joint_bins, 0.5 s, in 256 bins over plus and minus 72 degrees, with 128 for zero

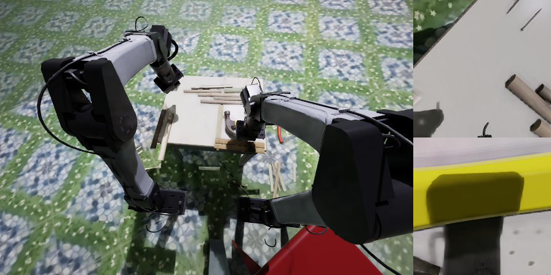R joints 15 100 56 -46 0 17, 272 -123 13, 0 0 -100, -1 -100 0, 2. L joints -1 120 97 -54 0 -46, 457 195 75, 23 0 -97, 69 -70 17, 2. Camera 60 -3 560, 34 7 -94, 9 -99 -4

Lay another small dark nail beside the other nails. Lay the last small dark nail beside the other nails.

128 129 129 128 128 128 0 131 169 184 107 128 183 0
